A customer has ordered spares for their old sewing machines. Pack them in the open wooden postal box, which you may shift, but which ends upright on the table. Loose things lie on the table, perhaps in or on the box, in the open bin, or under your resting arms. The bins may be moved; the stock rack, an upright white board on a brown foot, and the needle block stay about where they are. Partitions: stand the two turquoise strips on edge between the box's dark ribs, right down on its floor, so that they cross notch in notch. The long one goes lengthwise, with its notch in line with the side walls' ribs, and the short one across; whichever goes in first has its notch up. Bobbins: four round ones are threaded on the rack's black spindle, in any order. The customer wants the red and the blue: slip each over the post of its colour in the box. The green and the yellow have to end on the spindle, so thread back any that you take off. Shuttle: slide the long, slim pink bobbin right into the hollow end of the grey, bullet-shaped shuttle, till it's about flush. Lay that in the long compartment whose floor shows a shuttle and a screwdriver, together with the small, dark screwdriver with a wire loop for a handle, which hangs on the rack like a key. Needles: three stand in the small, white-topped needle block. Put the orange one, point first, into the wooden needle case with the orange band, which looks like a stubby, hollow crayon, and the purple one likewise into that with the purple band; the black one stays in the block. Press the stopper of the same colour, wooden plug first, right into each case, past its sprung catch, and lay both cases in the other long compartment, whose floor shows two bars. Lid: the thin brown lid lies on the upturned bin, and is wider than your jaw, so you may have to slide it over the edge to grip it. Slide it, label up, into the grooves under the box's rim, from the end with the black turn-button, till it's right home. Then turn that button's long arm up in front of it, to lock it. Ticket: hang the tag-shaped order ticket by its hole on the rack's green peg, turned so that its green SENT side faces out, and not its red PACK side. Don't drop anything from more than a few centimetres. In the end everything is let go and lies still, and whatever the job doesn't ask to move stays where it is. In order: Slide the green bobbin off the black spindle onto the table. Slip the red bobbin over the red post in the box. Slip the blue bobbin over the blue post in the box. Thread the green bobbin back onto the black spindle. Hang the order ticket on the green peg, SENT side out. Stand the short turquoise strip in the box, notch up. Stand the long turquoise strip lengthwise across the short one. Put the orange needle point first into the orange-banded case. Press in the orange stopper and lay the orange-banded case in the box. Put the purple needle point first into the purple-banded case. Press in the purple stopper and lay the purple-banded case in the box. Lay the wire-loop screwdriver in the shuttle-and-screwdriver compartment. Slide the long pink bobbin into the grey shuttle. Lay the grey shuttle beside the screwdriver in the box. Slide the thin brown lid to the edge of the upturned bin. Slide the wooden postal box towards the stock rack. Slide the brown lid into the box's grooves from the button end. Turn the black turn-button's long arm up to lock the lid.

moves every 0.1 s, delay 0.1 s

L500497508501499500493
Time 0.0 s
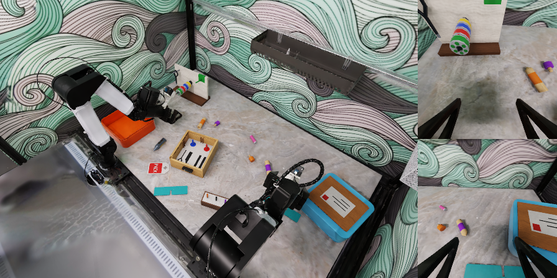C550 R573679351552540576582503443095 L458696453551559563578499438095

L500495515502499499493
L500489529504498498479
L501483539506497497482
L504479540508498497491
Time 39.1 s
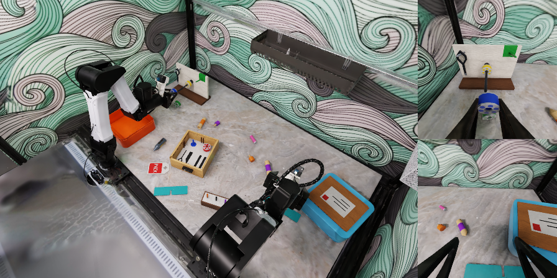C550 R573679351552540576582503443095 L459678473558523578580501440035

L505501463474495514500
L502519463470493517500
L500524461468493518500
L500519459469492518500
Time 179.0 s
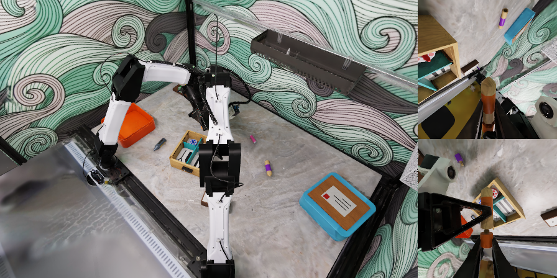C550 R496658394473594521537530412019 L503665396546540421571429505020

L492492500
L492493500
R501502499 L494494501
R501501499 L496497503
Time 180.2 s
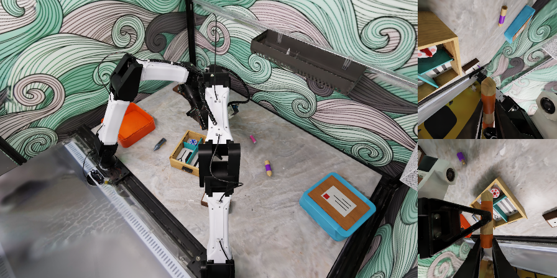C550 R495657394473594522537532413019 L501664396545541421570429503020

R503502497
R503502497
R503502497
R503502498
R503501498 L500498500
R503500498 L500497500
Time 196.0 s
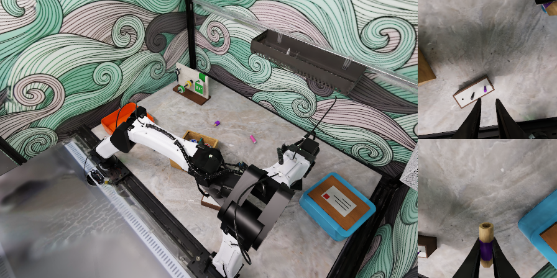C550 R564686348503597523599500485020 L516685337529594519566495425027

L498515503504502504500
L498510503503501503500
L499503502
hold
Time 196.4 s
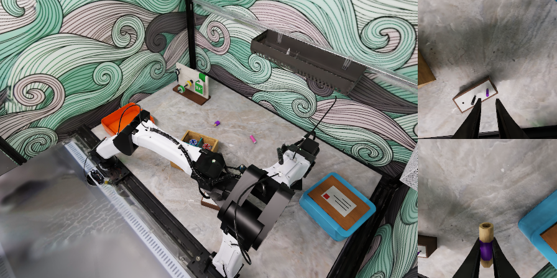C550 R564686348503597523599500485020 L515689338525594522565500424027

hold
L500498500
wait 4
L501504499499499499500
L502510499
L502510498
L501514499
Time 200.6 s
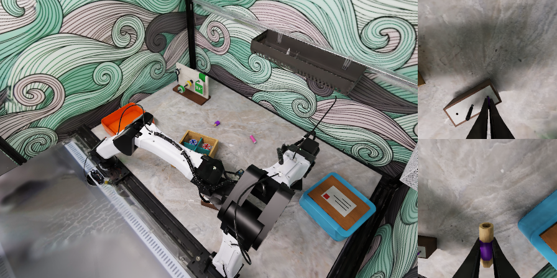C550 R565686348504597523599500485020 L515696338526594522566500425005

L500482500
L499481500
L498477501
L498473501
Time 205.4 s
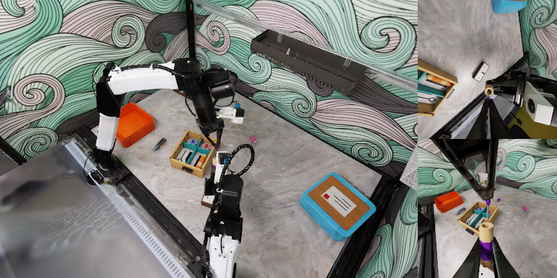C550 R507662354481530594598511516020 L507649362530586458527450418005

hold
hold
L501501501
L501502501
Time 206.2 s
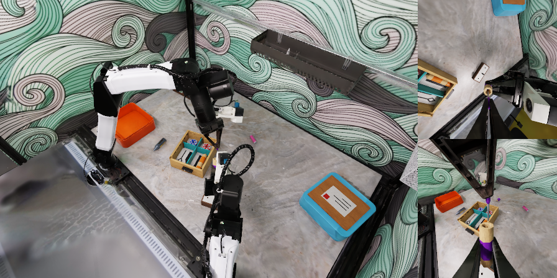C550 R507663354481530594598511516020 L507648362532586459528450418005

hold
R500499501
R500497502
R501496504501500500490
R501494505
R501491505503500499490
R501488506504501499490
R502487506504501499490
R502487506504501499490
R502487505504501499490
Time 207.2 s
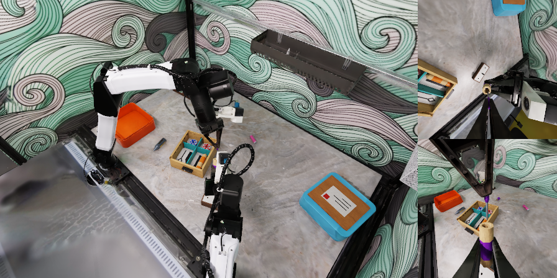C550 R508664354481531593598511516020 L507648362532586459528450418005

R502487505504501499490
R502485506505501499490
R502483508505501499490
R502480509506500499490
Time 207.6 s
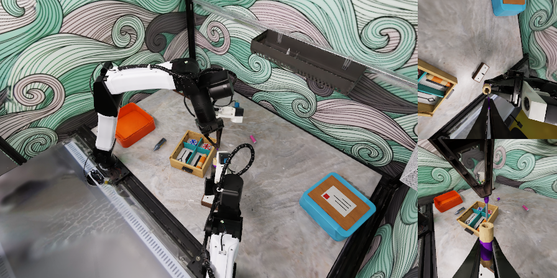C550 R508663354482530594598511516020 L507648362532586459528450418005

R501478510506500499490
R501476510507500498490
R501476510507500498490
R501476509507500498490
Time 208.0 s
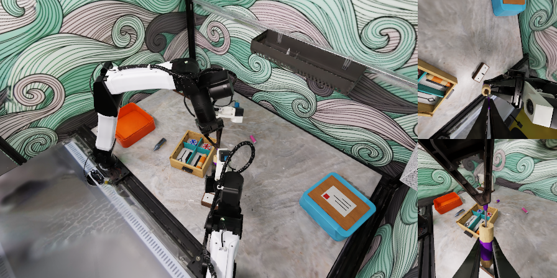C550 R508661356482528594598510516020 L507648362532586459528450418005

R500477509507500498490
R500480507506500499490
R500483506505500499490
R501485505504500499490
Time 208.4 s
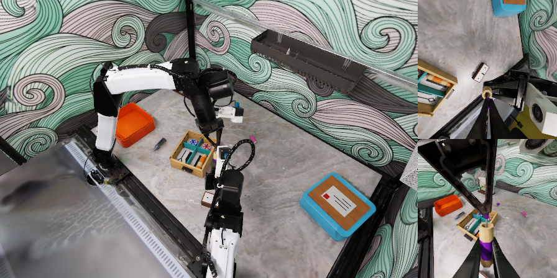C550 R508659357482526595598510516020 L507648362532586459528450418005

R501486505504500499490
R500486504504500499490
R500487504504500499490
R500488503503500499490
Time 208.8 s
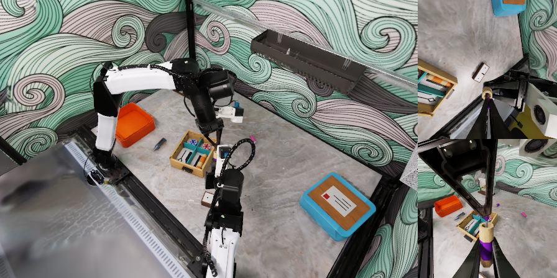C550 R508657358482525595598509516020 L507648362532586459528450418005

R500492502
R500497501
hold
hold
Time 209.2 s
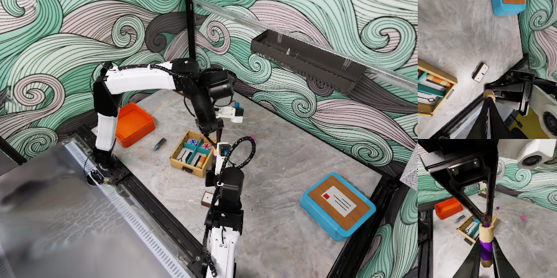C550 R508655359482523596598508516020 L507648362532586459528450418005

L500500499500500500514
L500500499500500500513
L500500500500499500511
hold
hold
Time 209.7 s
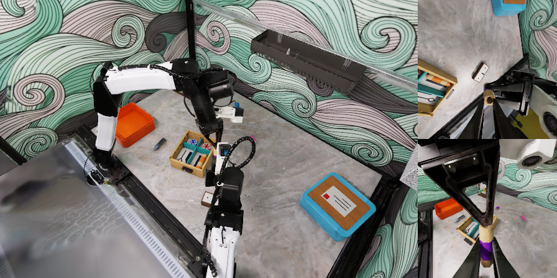C550 R508655359482523596598508516020 L507648362531586459528450418017

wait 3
L498491505499499500500
L496484510499499501500
L496481520501498501500
L498481527502498500500
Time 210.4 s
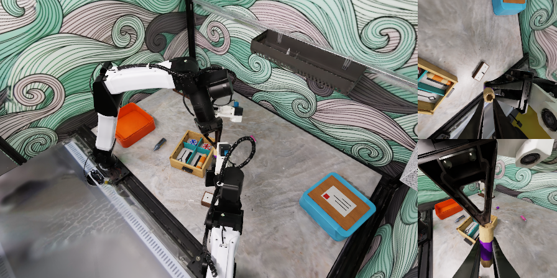C550 R508655359482523596598508516020 L506644363533585459528450418017

L500504536505496502500
L502524539507495505500
L503532535508495506500
L506532537509495504509
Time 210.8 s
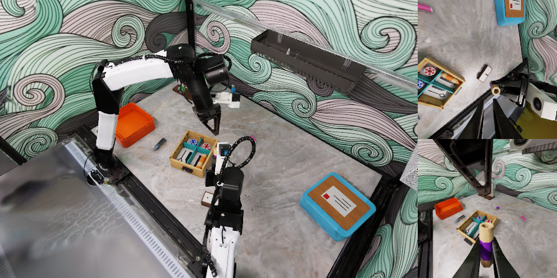C550 R508655359482523596598508516020 L505643372535586464532453418017

L508530539510495501509
L509531544511494501505
L508522535509495500500
L508519535509495499506
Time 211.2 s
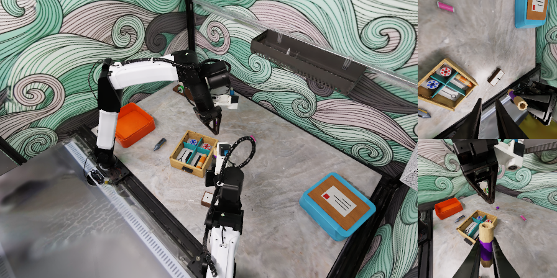C550 R508655359482523596598508516020 L506653383533591473541461418025

L508522536510495499506
L506528542510494501500
L506520535509495500500
L507520537509495500505
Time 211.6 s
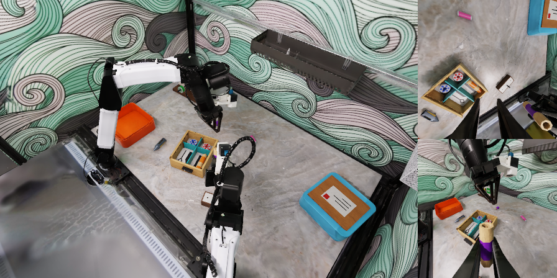C550 R508655359482523596598508516020 L506659392533592481546467418031

L507524538510495500505
L506531543510494502500
L505527536509495502500
L506527537509495502505
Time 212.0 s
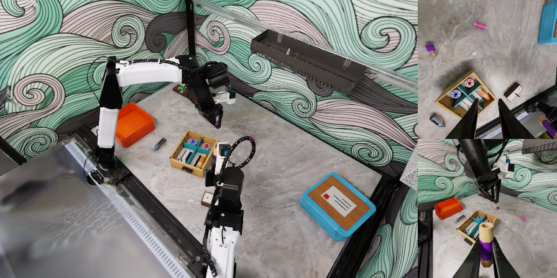C550 R508655359482523596598508516020 L507663400534593488550471418035

L507533538509495503500
L506539544510493505500
L505535537508495505500
L504535537508495505500
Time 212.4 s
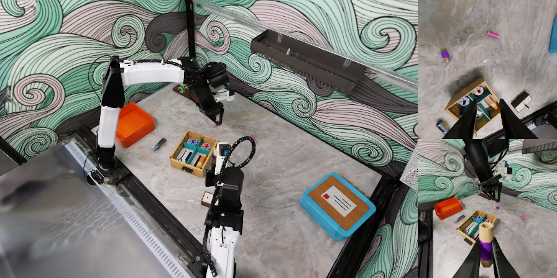C550 R508655359482523596598508516020 L508670411534594498556478420039

L504535539509494504500
L504539544509493504500
L503535537508494505500
L502536538508494505500
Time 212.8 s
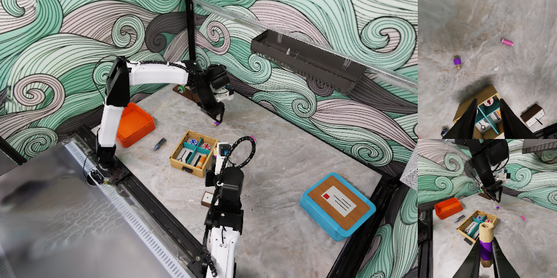C550 R508655359482523596598508516020 L509677420533594506561483423039

L503535538509494505500
L502537542509494505500
L500534536508495505500
L499532533507495505500
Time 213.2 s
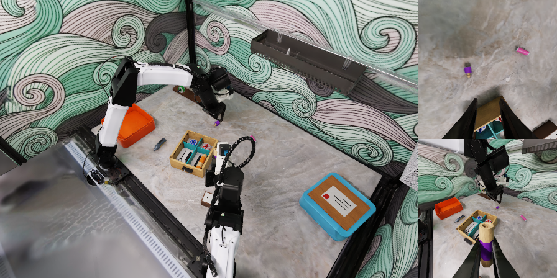C550 R508655359482523596598508516020 L509683429531594513566489425039

L500529529507496504500
L500528528506496504500
L499529526505496505500
L497527524504497505500
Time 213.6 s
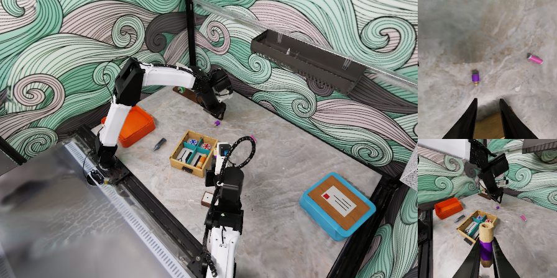C550 R508655359482523596598508516020 L510687435530594518569493428039

L498523520504497505500
L499520518504498504500
L499519517504498504500
L499519518504498504500
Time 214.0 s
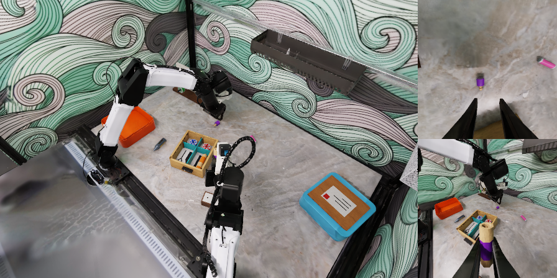C550 R508655359482523596598508516020 L510690438528594520570495429039

L499519519504498504500
L499518518504498504500
L499515516503498503500
L500512514503499503500
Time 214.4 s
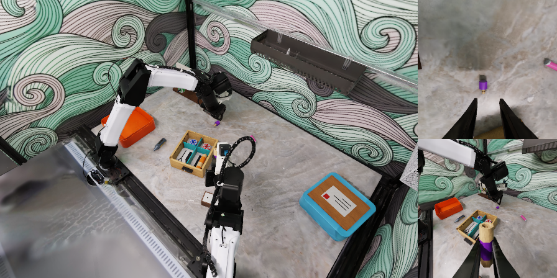C550 R508655359482523596598508516020 L509693440526594522571496430039

L500511512503499503500
L500511512503499503500
L500511511503499503500
L500511511503499503500
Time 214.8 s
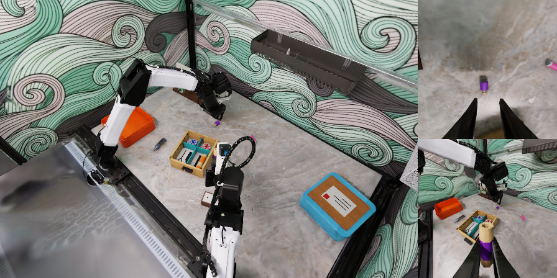C550 R508655359482523596598508516020 L509693440526594522571497430039

L500510509502499502500
L499506507
L500500504
L501498502
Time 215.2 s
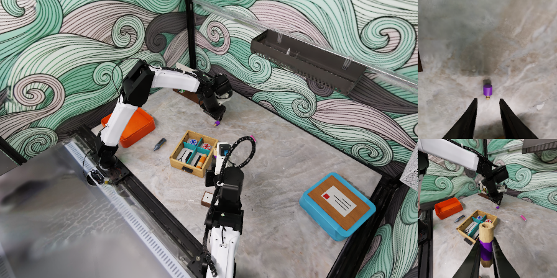C550 R508655359482523596598508516020 L509696443524594524572500430039

L502498500
L501499499
hold
hold
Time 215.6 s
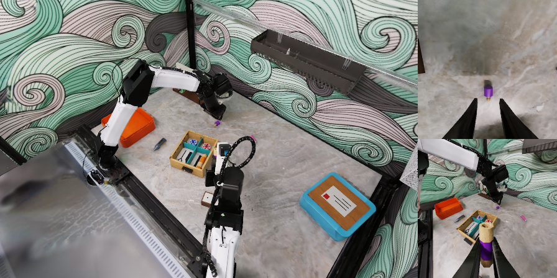C550 R508655359482523596598508516020 L509695443524594525572500430039

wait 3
L501507499
L502514500
L502520500
L501524499
L498524498
L498521498
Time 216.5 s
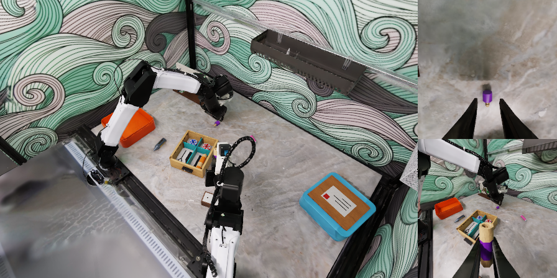C550 R508655359482523596598508516020 L511698444525593525572499430039

L498518499
L498517499
L497515499
L496517498
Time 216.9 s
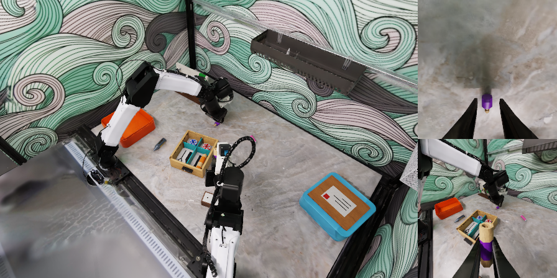C550 R508655359482523596598508516020 L511702444526593525572499430039

L496517499
L496518499
L496515498499500503500
L495513498499500503500
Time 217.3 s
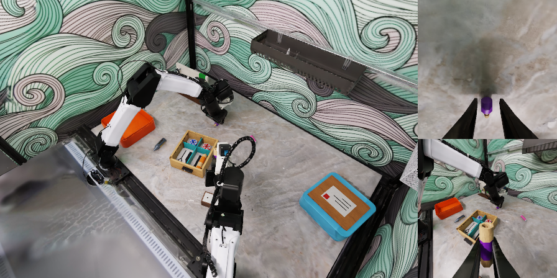C550 R508655359482523596598508516020 L512704444526593525572499430039

L495510498
L495508498
L495508498
L495508498
L495508498
L496507498
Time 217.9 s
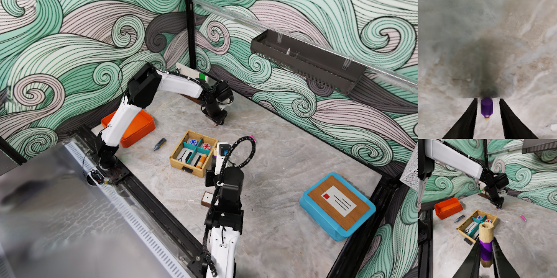C550 R508655359482523596598508516020 L511705444525594525572500430039

L497505499
hold
hold
hold
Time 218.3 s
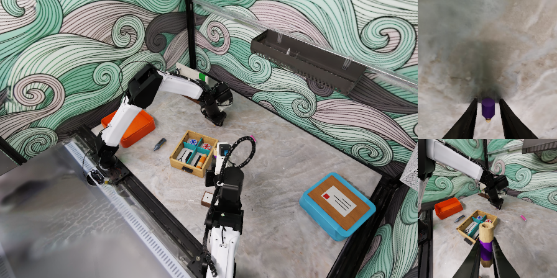C550 R508655359482523596598508516020 L510707444523594525572500430039

hold
L500499500500500499470
L500499500500500499470
L501499500499500499484
L500499499499500500492
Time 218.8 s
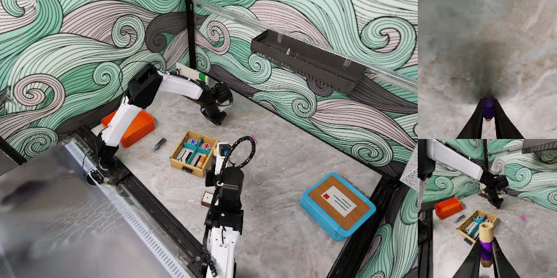C550 R508655359482523596598508516020 L510707444524594525572500430019

L500499499499500500492
L500499499499500500491
hold
hold
